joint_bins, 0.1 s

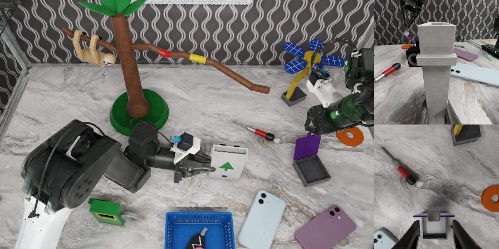R joints -5 101 82 -51 -7 -20, 405 -323 133, 36 9 -93, 27 -96 1, 43. L joints -30 135 60 66 67 9, 329 -62 59, -12 -99 -8, -99 12 0, 20. Camera 0 4 714, 57 0 -82, 0 -100 1

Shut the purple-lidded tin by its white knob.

128 129 127 130 128 128 121 128 128 128 128 128 128 0
